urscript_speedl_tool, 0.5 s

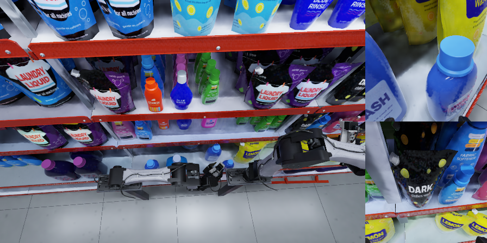R 605 713 294, 10 57 82, 99 -8 -7, 92. L 226 1157 277, 65 38 65, 69 7 -72, 54. Camera 941, 0 89 46, 100 0 0

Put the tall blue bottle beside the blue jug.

speedl(in_tool([0.000, 0.000, 0.000, 0.00, 0.00, 0.00]), a=5) # right
rq_move(0) # right
speedl(in_tool([0.058, -0.090, -0.054, 0.41, 0.17, -0.10]), a=5) # left
rq_move(60) # left
